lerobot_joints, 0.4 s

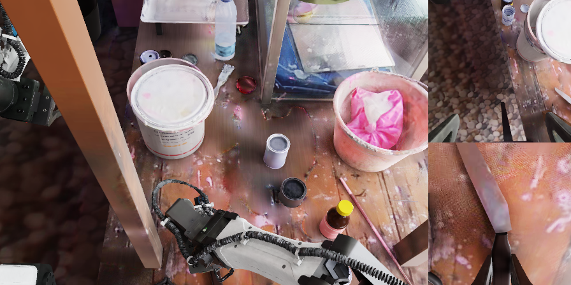R joints 65 108 67 -40 8 38, 175 7 27, 19 7 -98, 44 -90 2, 20. L joints 13 76 99 -83 7 11, 277 352 328, 50 -1 -86, 0 -100 2, 94. Camera -65 -57 865, 53 13 -84, 23 -97 0
{"right_j1.pos": 64.9, "right_j2.pos": 108.1, "right_j3.pos": 67.0, "right_j4.pos": -40.3, "right_j5.pos": 8.1, "right_j6.pos": 37.7, "right_grip.pos": 22, "left_j1.pos": 12.8, "left_j2.pos": 76.2, "left_j3.pos": 98.5, "left_j4.pos": -82.9, "left_j5.pos": 7.0, "left_j6.pos": 10.5, "left_grip.pos": 100}

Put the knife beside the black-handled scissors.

{"right_j1.pos": 65.3, "right_j2.pos": 109.9, "right_j3.pos": 66.7, "right_j4.pos": -37.6, "right_j5.pos": 7.2, "right_j6.pos": 36.7, "right_grip.pos": 0, "left_j1.pos": 12.8, "left_j2.pos": 76.2, "left_j3.pos": 98.5, "left_j4.pos": -82.9, "left_j5.pos": 7.0, "left_j6.pos": 10.5, "left_grip.pos": 100}
